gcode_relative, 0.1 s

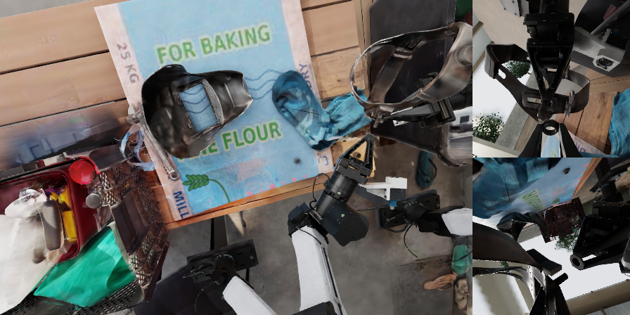R 354 -130 180, -9 95 -31, -93 3 36, 10. L 307 -85 168, 79 -62 5, -25 -39 -88, 19. Camera 432 235 623, -19 -6 -98, -23 -97 10

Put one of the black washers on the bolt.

T1 G91 G1 X-0.1 Y0.0 Z0.4 A0.0 B0.0 C0.0 S0.0
T2 G91 G1 X0.0 Y0.0 Z0.0 A0.0 B0.0 C0.0 S16.0
